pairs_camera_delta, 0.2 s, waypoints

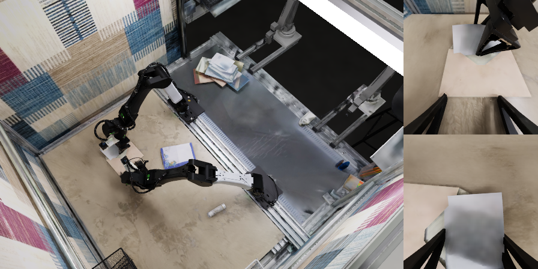R -458 65 1613, -42 64 64, -71 -67 20, 85. L -371 176 1566, -56 -28 78, 74 -60 31, 85. Camera 1491, 0 -45 -89

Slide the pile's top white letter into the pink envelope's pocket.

R: position x=+15 y=+8 z=-3 rotation rx=-2.4 ry=+5.5 rz=+3.9 grip=-13 | L: position x=+1 y=+1 z=+2 rotation rx=+0.5 ry=+1.0 rz=-1.1 grip=-1
